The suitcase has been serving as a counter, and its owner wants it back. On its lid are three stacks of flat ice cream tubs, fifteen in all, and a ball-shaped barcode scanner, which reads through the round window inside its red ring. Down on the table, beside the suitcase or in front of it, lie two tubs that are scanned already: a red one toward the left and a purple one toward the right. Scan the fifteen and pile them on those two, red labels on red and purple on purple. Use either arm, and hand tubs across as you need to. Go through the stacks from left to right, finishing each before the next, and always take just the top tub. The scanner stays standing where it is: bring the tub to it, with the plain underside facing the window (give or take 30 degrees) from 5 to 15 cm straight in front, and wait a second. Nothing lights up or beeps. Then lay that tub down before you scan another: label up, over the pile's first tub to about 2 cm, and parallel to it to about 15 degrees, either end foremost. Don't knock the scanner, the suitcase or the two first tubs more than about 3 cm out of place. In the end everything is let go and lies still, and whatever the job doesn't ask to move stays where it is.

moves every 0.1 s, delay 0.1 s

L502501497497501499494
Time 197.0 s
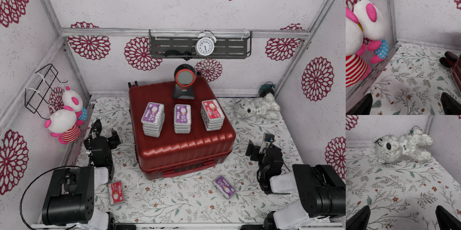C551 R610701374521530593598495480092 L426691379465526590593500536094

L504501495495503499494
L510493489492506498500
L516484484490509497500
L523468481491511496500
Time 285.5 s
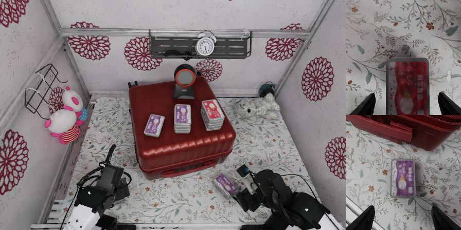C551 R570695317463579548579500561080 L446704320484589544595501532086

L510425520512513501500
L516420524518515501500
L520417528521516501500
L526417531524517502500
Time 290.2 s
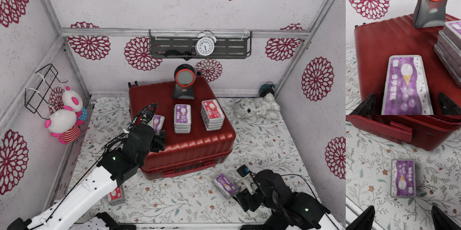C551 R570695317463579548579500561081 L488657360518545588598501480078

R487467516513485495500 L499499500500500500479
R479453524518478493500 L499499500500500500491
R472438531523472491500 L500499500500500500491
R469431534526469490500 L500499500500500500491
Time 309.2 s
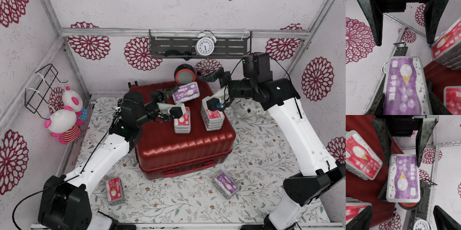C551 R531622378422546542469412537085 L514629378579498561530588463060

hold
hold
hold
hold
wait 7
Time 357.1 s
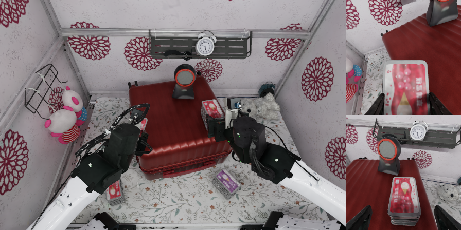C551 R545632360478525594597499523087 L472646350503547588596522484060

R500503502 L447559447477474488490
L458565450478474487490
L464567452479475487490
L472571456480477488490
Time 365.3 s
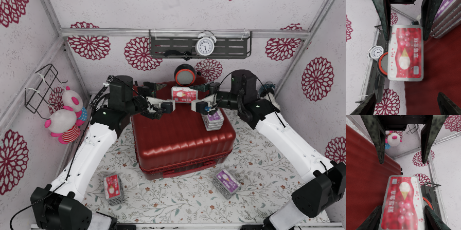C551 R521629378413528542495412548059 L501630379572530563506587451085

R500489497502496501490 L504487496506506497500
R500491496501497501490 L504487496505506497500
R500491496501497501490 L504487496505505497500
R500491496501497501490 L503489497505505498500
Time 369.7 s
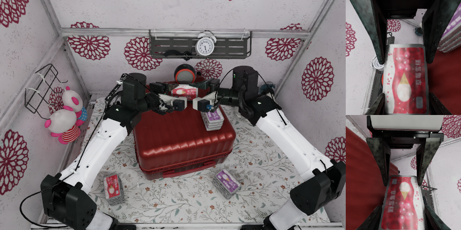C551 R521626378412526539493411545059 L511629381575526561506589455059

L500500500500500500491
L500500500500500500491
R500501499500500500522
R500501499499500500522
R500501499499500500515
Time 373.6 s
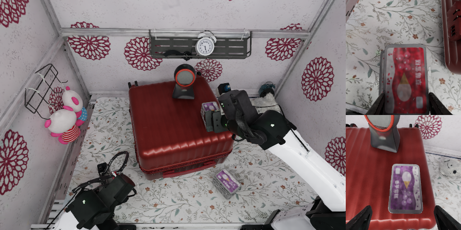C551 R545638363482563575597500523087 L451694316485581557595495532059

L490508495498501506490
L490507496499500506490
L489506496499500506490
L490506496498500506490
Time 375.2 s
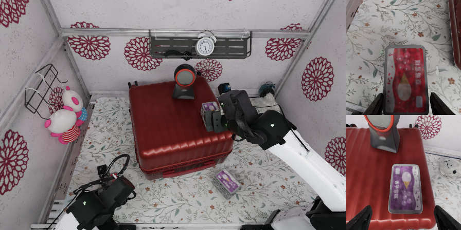C551 R544637363482563576597500523087 L449696315481581556595501531071

R497516524502502501500
R498522520 L500496501499501500500
R498522516499500499500 L500492501
R500518510499499498500 L498480499497501501500
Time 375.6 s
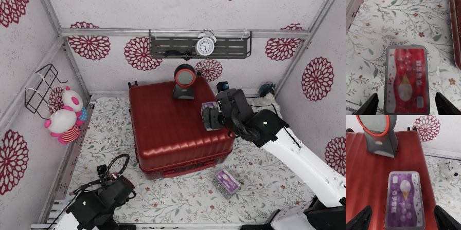C551 R544641368484561577598501520087 L448696315480581556595502532079

R500515507498499498500 L498468497496501501500
R501514504 L498463495497500501500
R500512504 L499466492496500500500
R500511503 L504476494498501499500
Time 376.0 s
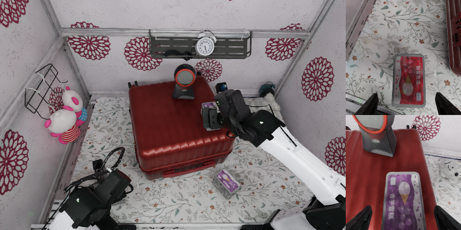C551 R544643370484562577598500520087 L447686315478580556594502533079

R500510503 L508481499500502497500
R500510503 L507490500500502498500
R500509503 L504495500
R500508502 L503497499
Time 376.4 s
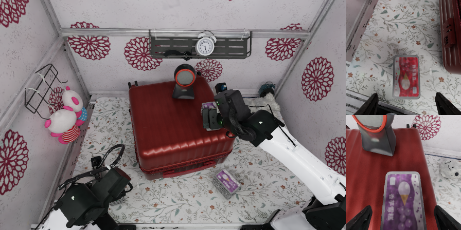C551 R544644370485562577598499520087 L448681315480580556595502531079

R500505501 L503497500
R500502500 L502497500
L502497500
L502497500
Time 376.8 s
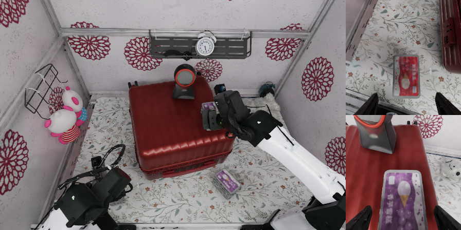C551 R544645371484563576598499521087 L448680315480580556595502531079

L502498500
hold
hold
hold
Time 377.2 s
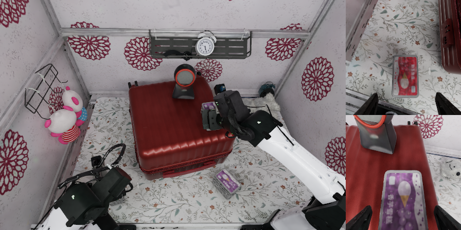C551 R544645371484563576598499521087 L449680315480580556595501532079

hold
R500500500500500500463
R500500500500500500463
R501500500500501500480
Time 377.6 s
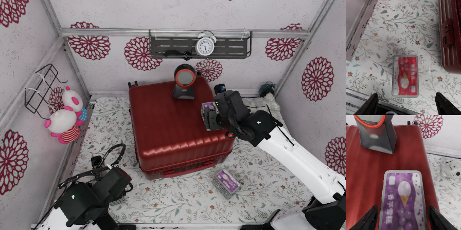C551 R544645371484563576598499521065 L449680315480580556595501532079

R501500500500501500491
R501500500500500500491
R501500500500500500491
R502497498499501499490
R504495495497501498490
R499479498502496495490
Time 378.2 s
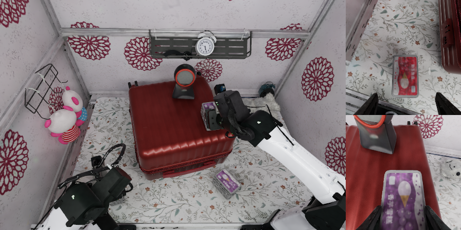C551 R544645371484563576598499521060 L449680315480580556595501532079

R492464502508490491490
R480449511521482488490
R471441517532477486490
R465446517538473484490
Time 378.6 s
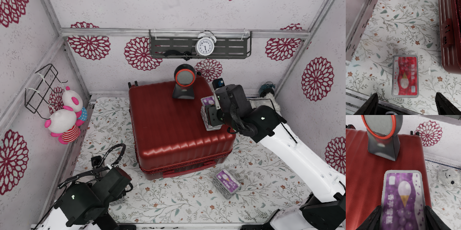C551 R542638372481559579595489530060 L449680315480580556595501532079

R463447515541472483490
R465453509541472482490
R465451505542472483490
R466453501543472484490
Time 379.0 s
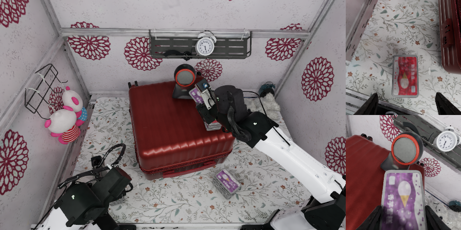C551 R533633378469539586579460547060 L449680315480580556595501532079

R466455498543472484490
R468459496542472485490
R469463494540473486490
R476470496533478489490
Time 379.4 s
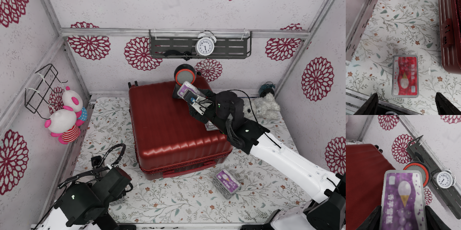C551 R524630379450520584554431548060 L449680315480580556595501532079

R480478497527482491490
R486489499516489495490
R491501502507494497490
R494503502502497499490
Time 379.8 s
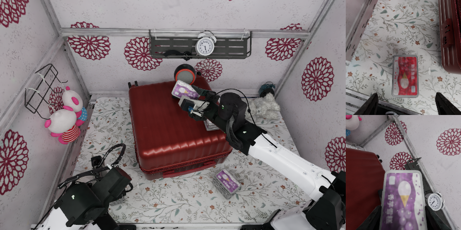C551 R520628379439509579540417540060 L449680315480580556595501532079

R496499501502498500490
R497495500502498501490
R497494499502498502490
R497494499502498502490
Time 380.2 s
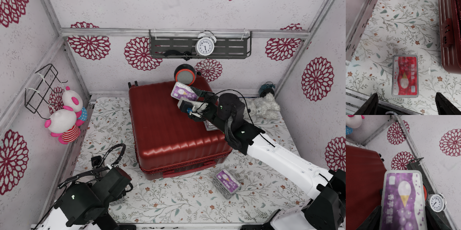C551 R519630380439510578538417540060 L449680315481581556595501532079

R497494499502498502490
R497494500502498502490
R498495500
R499497500
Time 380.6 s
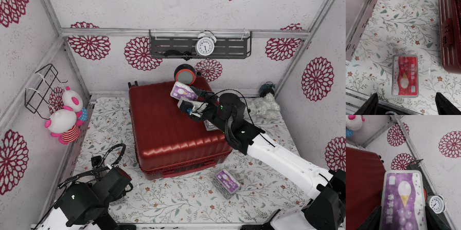C551 R519629379437509578538417540060 L449680315481581556595501532079

hold
hold
hold
hold
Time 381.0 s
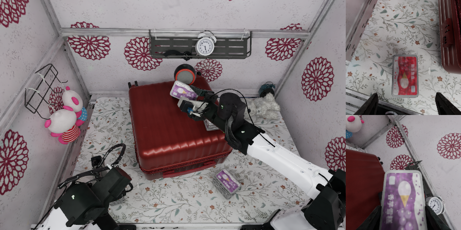C551 R519628379437507577538417539060 L449680315481581556595501532079

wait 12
R504506494495502500490
R507512487490502501490
R520523469480505503490
R535527452472508506490
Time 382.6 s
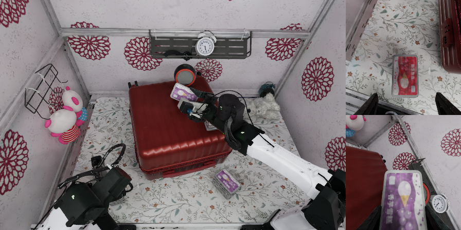C551 R519633379438513577538419544060 L449680315481581556595501532079

R547526433468511509490
R554525425466512511490
R556533426466513511490
R556542429466513510490
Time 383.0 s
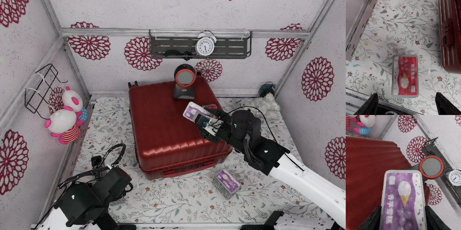C551 R533639359442529576548437561060 L449680315481581556595501532079

R554552433466513510490
R553556435466513510490
R550559440467514511490
R547561445469514511490
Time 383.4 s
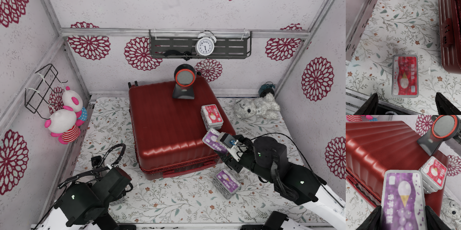C551 R549651338445544571562464570060 L449680315481581556595501532079

R537566461471514512490
R529568474474514512490
R517565488479512511490
R510559496485510509490
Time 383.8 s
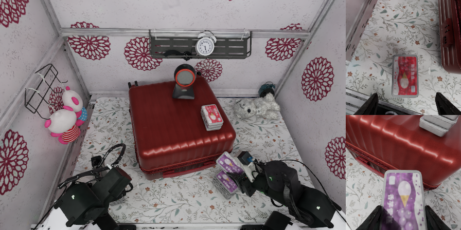C551 R561671326449556566574489566060 L449680315481581556595501532079

R505544500492506507490
R501531503498504506490
R499519503501502505490
R498514502502500503490
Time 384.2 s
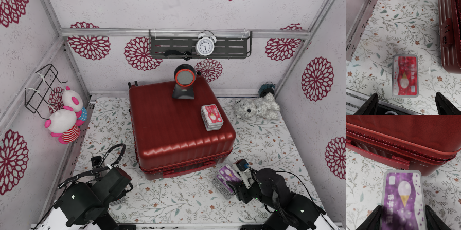C551 R564690325454563562580499560060 L449680315481581556595501532079

R498509501502499503490
R498507501502499502490
R498504499
R498502498502499501490
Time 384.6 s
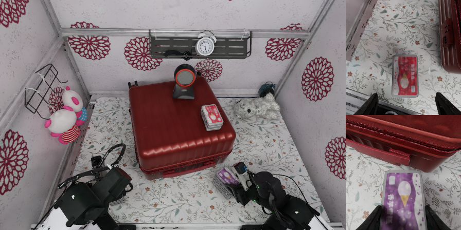C551 R565696326454563562580500560060 L449680315481581556595501532079

R499499499
R499498499
R499498499
R499498499
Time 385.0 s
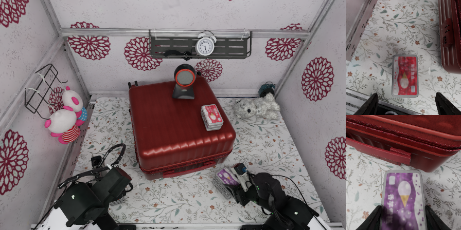C551 R564697325453563562580500560060 L449680315481581556595501532079

R500498499
hold
hold
hold
hold
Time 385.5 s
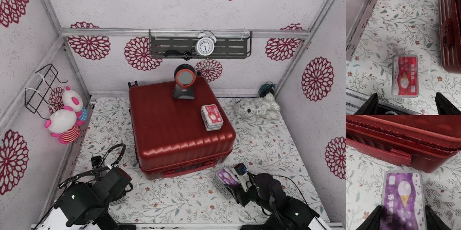C551 R564696325452562563580500560060 L449680315481581556595501532079

hold
hold
R500500500499500499522
R500501500499500499522
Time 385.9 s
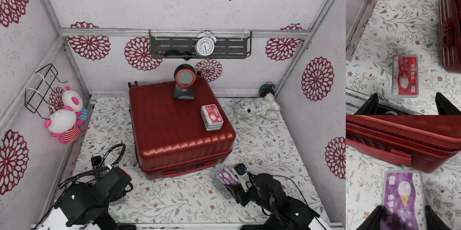C551 R564696325452562563580500560062 L449680315481581556595501532079

R500501500499500500515
hold
hold
hold
R502498496498499498508
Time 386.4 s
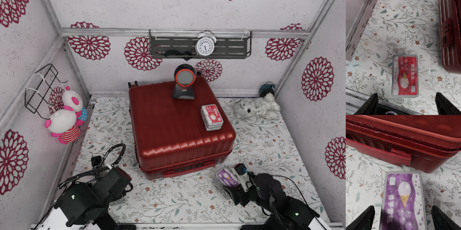C551 R564696325452562563580500560080 L449680315481581556595501532079

R505495493497500497508
R506477496498502498505
R507460500500504499500
R500434518508510504500
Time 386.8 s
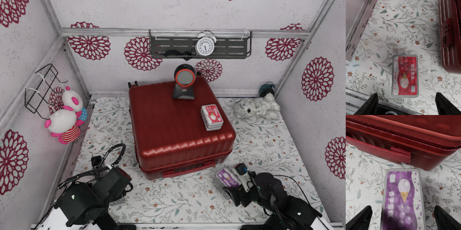C551 R565693324454564562580500560087 L449680315481581556595501532079

R494420533515515507500
R488417544518519509500
R484416549521521511500
R483417551521522512500
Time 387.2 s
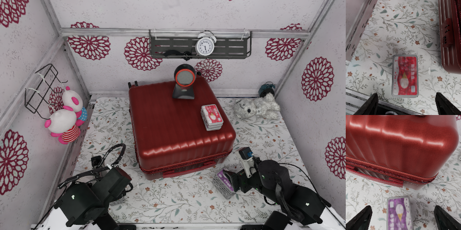C551 R561671333458554573586498551087 L449680315481581556595501532079

R483418551522522513500
R483422551521521513500
R482427549521521512500
R484441542518517510500
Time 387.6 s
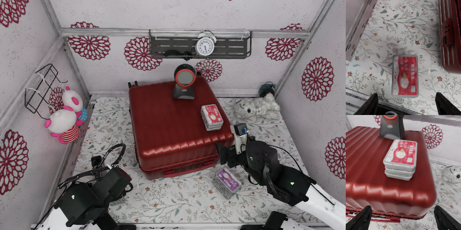C551 R553652349470538587594497534087 L449680315481581556595501532079

R485453536514514508500
R492469524509509505500
R494480516505505503500
R498488508503503502500
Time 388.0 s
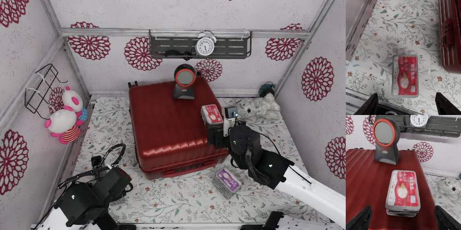C551 R546643360478529593597498523087 L449680315481581556595501532079

R501489504503502502500
R502488502503502502500
R502487501503502502500
R502487501503502502500
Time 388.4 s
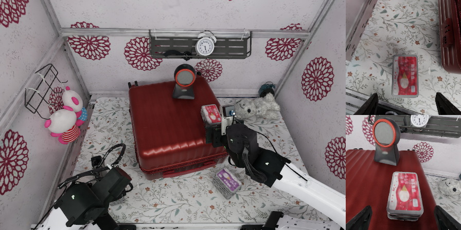C551 R545643361479529593597497523087 L449680315481581556595501532079

R502487501503502502500
R502490501503502502500
R502494501
R501497500
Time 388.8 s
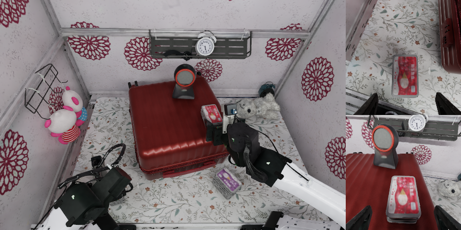C551 R546641361480526594598498521087 L449680315481581556595501532079

hold
hold
hold
hold
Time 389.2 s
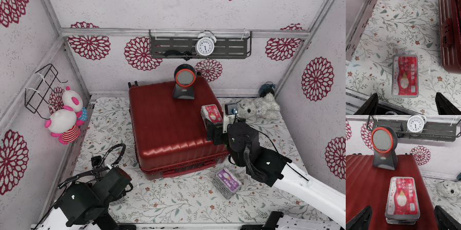C551 R546640362481526595598499520087 L449680315481581556595501532079

R498501505501499501500
R496502510502499503500
R494508514502499502500
R493517516
R494525514
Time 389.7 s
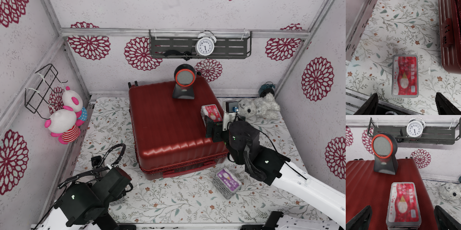C551 R545638364480522596598502520087 L449680315481581556595501532079

R496528511497498497500
R498526508496498496500
R499523506496499495500
R499521504496499496500
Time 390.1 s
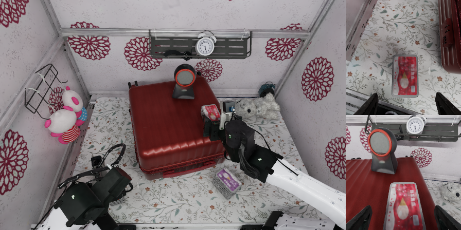C551 R545642367481522596598502519087 L449680315481581556595501532079

R499520503496498496500
R500519502497498496500
R500518501497498496500
R499517501497498496500
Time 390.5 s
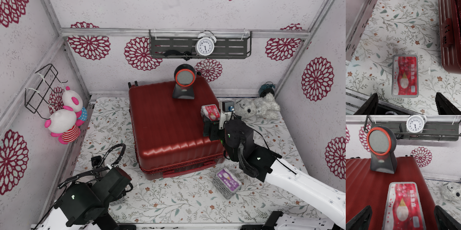C551 R545643368481523595598502519087 L449680315481581556595501532079

R499516501497499496500
R500513501497499497500
R500510501498499498500
R500506500
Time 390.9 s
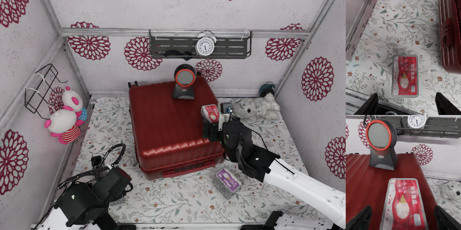C551 R545646368480525595598500520087 L449680315481581556595501532079

R500503499
hold
hold
hold
R500499500500500500463 L502496504500505502507
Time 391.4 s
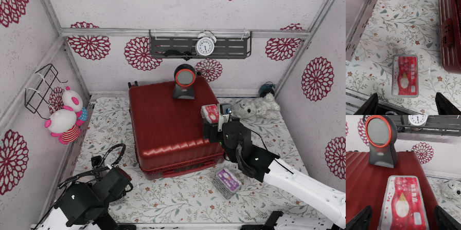C551 R545648368480526594598499521087 L449680315481581556595501532079

R500499500500500500463 L505491508501509504507
R500499500500500500480 L512479517504521509505
R500499500500500500492 L518469524505530513500
R500499500500500500492 L525458531508539518500
